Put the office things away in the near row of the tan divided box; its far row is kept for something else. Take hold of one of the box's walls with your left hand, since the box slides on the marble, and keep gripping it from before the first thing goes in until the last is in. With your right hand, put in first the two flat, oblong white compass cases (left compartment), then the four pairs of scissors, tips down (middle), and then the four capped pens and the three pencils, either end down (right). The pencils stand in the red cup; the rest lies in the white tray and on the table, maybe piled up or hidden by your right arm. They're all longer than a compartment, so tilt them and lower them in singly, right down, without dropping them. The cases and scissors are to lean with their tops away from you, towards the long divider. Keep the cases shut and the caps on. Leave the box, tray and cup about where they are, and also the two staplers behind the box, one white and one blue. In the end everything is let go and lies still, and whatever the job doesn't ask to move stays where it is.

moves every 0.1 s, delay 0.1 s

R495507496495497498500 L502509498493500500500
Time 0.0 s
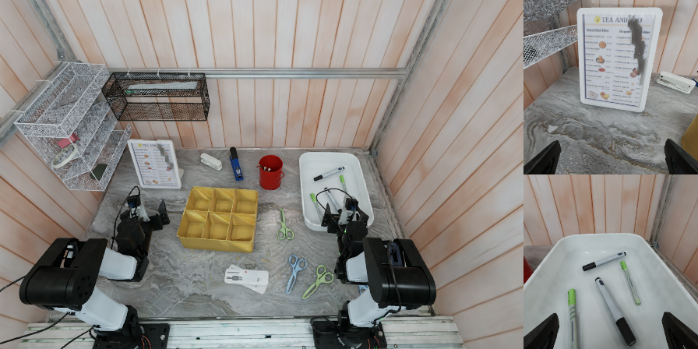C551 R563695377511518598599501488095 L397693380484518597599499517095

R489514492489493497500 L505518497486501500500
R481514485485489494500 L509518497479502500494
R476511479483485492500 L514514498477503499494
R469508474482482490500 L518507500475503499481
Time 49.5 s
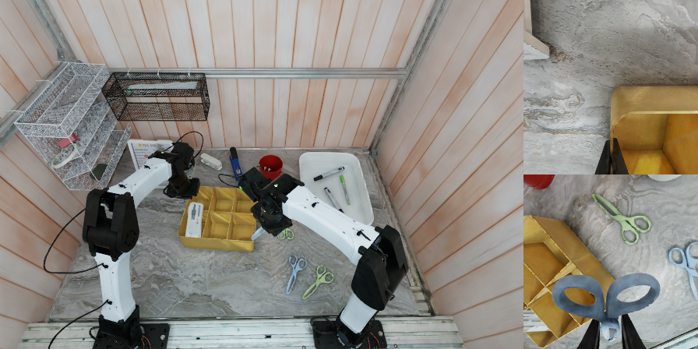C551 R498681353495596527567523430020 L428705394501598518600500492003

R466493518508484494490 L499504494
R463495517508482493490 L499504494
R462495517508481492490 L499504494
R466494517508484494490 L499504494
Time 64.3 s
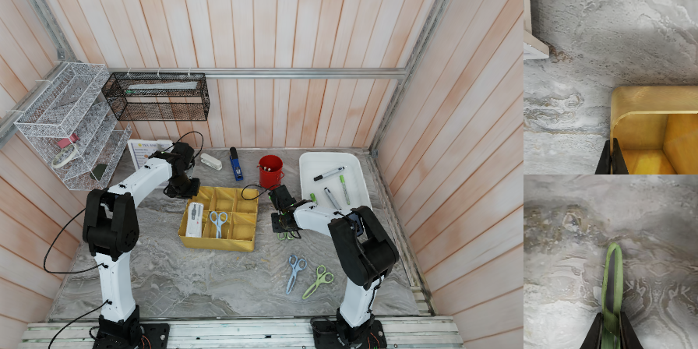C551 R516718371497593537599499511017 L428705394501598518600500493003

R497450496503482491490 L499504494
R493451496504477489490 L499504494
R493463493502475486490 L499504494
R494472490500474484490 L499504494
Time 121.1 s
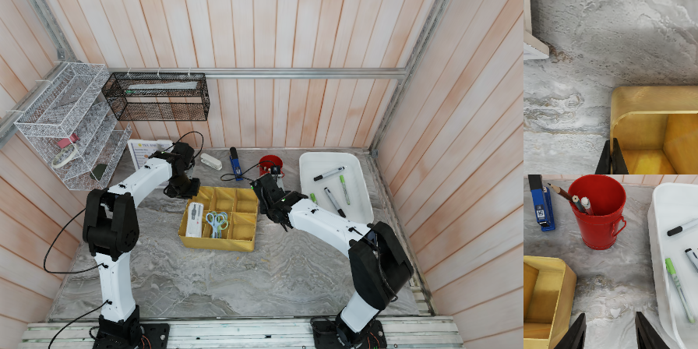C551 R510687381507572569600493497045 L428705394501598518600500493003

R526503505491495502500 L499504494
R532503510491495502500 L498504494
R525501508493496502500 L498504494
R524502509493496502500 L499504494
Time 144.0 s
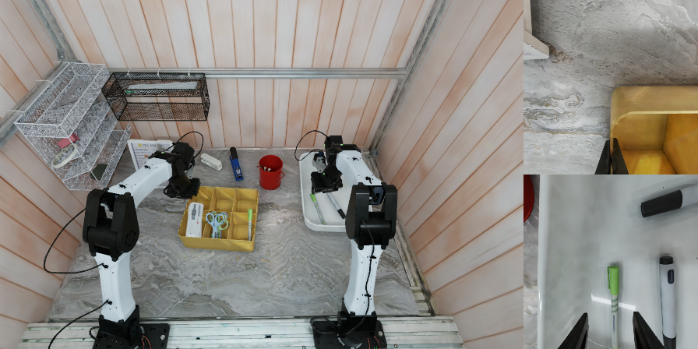C551 R547704399483597516597515517041 L428705394501598518600500493003

R495538501499497500500 L499504494
R496537498498498500500 L499504494
R497532499498499500500 L498504494
R498523500 L499504494
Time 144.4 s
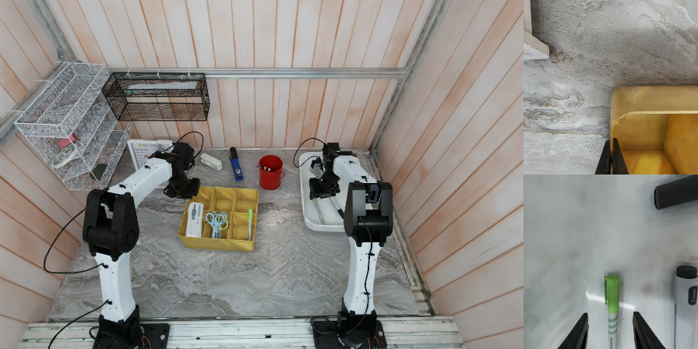C551 R547714398482598512597516518041 L428705394501598518600500493003

R499519499500499500500 L499504494
R499518497499499500500 L499504494
R499519496498499500500 L498504494
R499517496498500499460 L498504494
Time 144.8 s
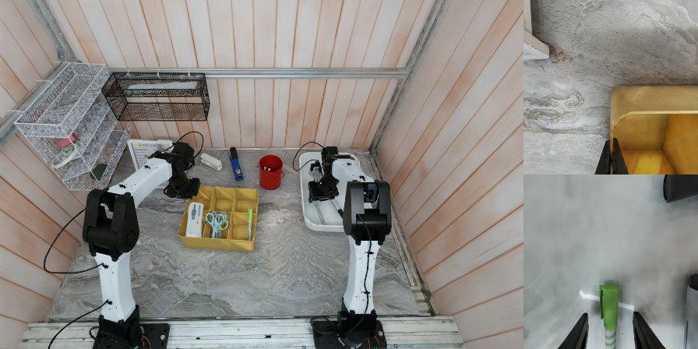C551 R547718398482598512597516519041 L428705394501598518600500493003

R499516496498500500460 L499504494
R498516495497500500481 L499504494
R498515494497500500489 L499504494
R498515494497500500489 L499504494
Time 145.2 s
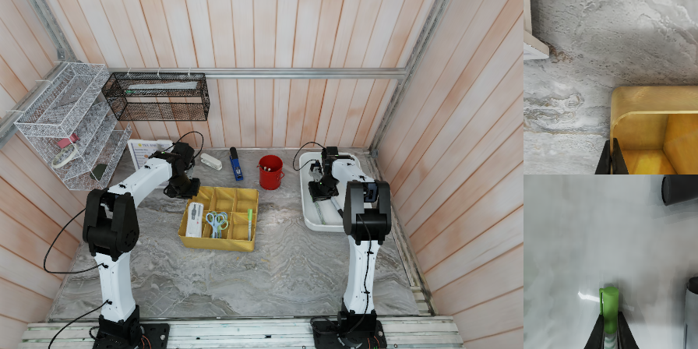C551 R547718398482598513597516519012 L428705394501598518600500493003

R498515494497500500489 L499504494
R499504494 L498504494
R501494493 L499504494
R500476497501501499490 L499504494
R500458503505502498490 L499504494
R493437508512504497490 L498504494
R486419511519506496490 L498504494
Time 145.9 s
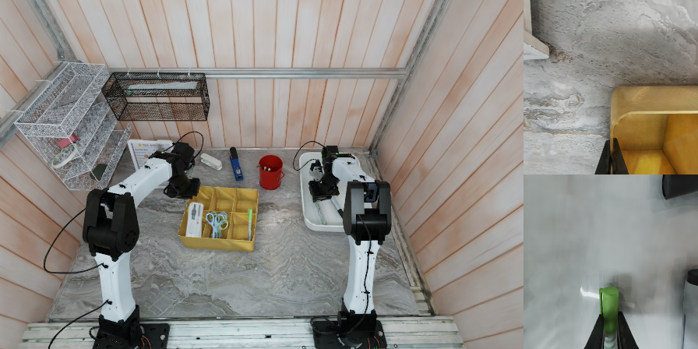C551 R547715398482598511597516518012 L428705394501598518600500493003

R487430508517505497490 L499504494
R478429505520507497490 L499504494
R475434501522509496490 L499504494
R467437493525512496490 L499504494
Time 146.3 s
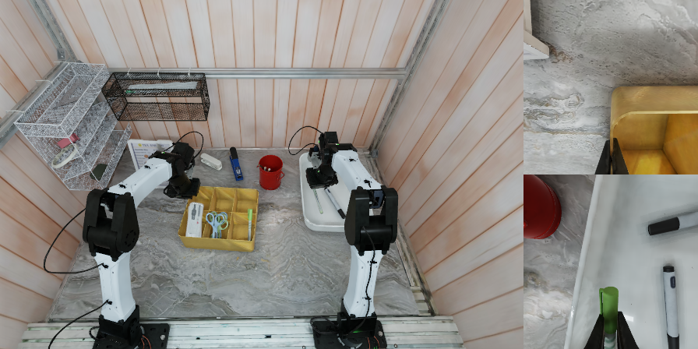C551 R542697400485595527598510518012 L428705394501598518600500493003

R460436488528513496490 L499504494
R461445488529514498490 L499504494
R467454491528515499490 L499504494
R474464493526515500490 L499504494
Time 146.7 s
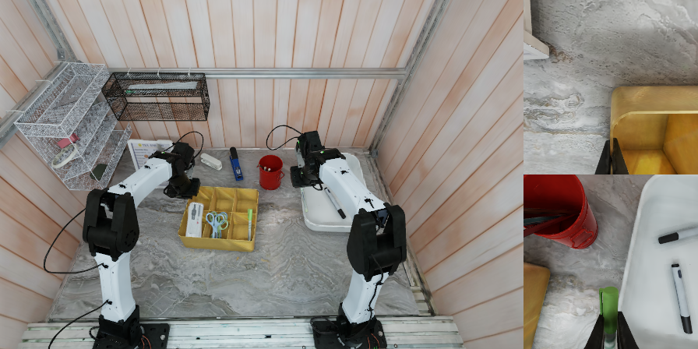C551 R527682394490588546599503515012 L428705394501598518600500493003

R476469493525516501490 L498504494
R474470491526516502490 L498504494
R471468488527515503490 L499504494
R482469495522513504490 L499504494
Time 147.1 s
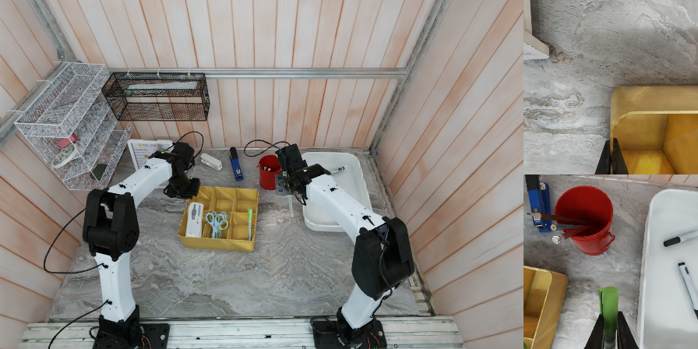C551 R515679388496580560600498508012 L428705394501598518600500493003

R483469496522513504490 L499504494
R481471494522514504490 L498504494
R476473487523514504490 L499504494
R477474488520511504490 L499504494
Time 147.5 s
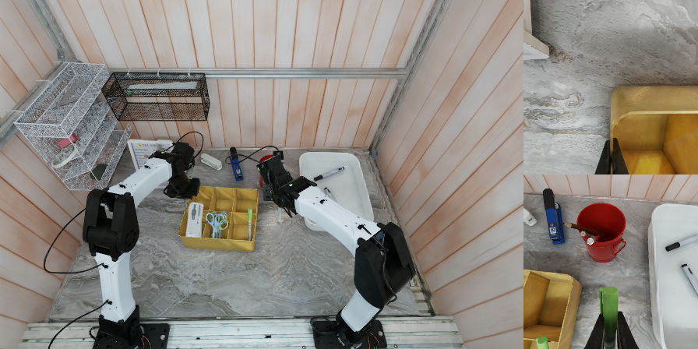C551 R506677384501571571600496503012 L428705394501598518600500493003

R479473489520511505490 L499504494
R480472491520511505490 L498504494
R476475488520510504490 L499504494
R478480489517508503490 L499504494
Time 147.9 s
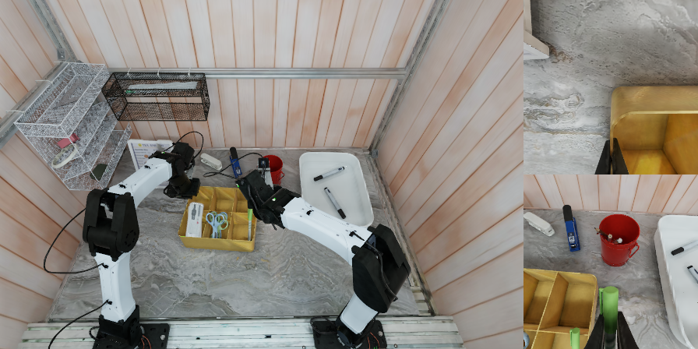C551 R496673378502561579600497500012 L428705394501598518600500493003

R482485491516508503490 L499504494
R487487494515509503490 L498504494
R487486494514508503490 L499504494
R487487493513507503490 L499504494
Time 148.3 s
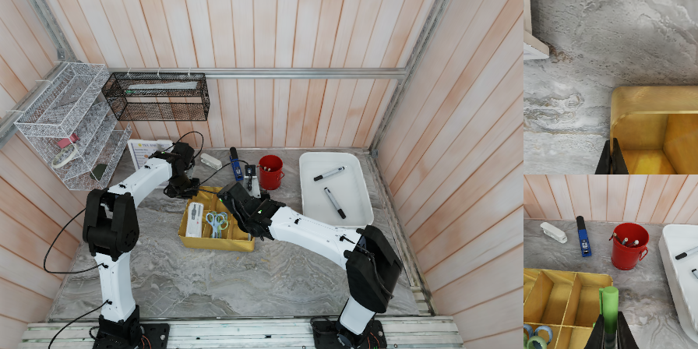C551 R488672374503553585600496499012 L428705394501598518600500493003

R491487495512507504490 L499504494
R495485498511507504490 L498504494
R496485499510506505490 L499504494
R496485499510506505490 L499504494
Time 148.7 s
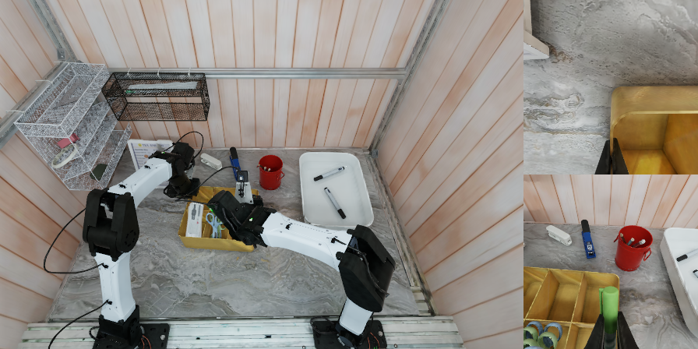C551 R484672372505549587600494498012 L428705394501598518600500493003

R494486498510505505490 L499504494
R493486497510505504490 L498504494
R493486496509505504490 L499504494
R496487498508505504490 L499504494
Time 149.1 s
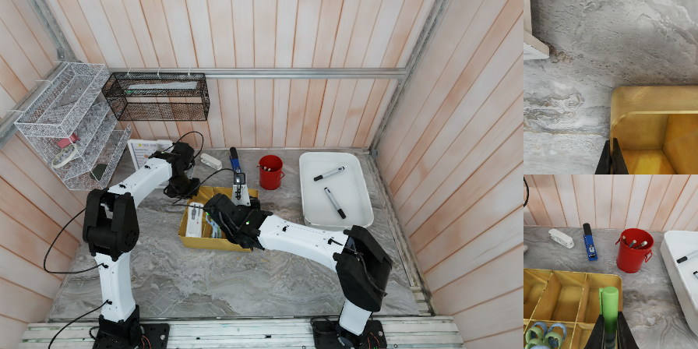C551 R482672371505546589600494497012 L428705394501598518600500493003

R498486500508505505490 L499504494
R500485501508505505490 L498504494
R500485502507505505490 L498504494
R500486501507505505490 L499504494
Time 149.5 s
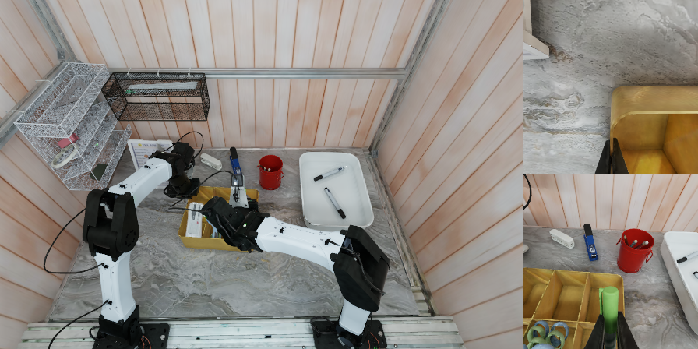C551 R481672370506545589600494497012 L428705394501598518600500493003

R500486501507505505490 L499504494
R500486501507505505490 L499504494
R500486501506504505490 L498504494
R500486501506504505490 L499504494
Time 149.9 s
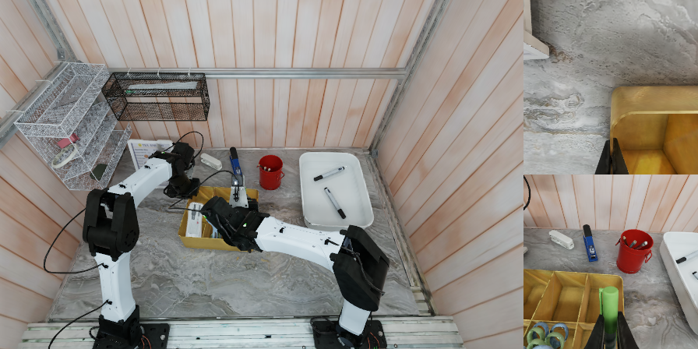C551 R481672370506544589600494496012 L428705394501598518600500493003

R500486500506504505490 L499504494
R500486500506504505490 L499504494
R500486501506504505490 L498504494
R500486501506504505490 L499504494
R500486501506504505490 L499504494
R500486501506504505490 L499504494
R500486500506504505490 L498504494
R500486501506504505490 L499504494
R499487500506503504490 L499504494
R499488501505503504490 L499504494
R499489500505503504490 L499504494
